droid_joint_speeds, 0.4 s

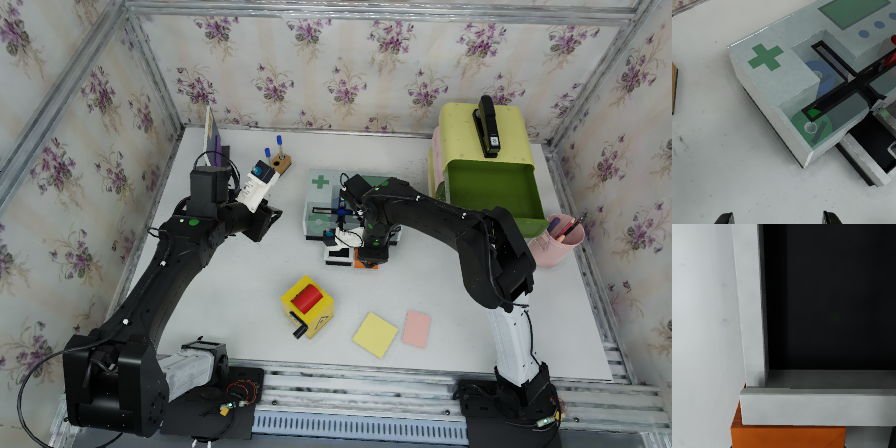R joints 42 124 96 -61 -3 -46, 302 -13 35, -1 6 -100, 100 -2 -1, 34. L joints -5 66 49 -25 24 20, 323 208 192, 64 -46 -61, -59 -81 0, 40. Camera -157 49 885, 54 2 -84, 5 -100 1

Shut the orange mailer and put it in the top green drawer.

[0.00, 0.00, 0.00, 0.00, 0.02, 0.00, 1.00, 0.00, 0.00, 0.00, 0.00, 0.00, 0.00, 0.59]
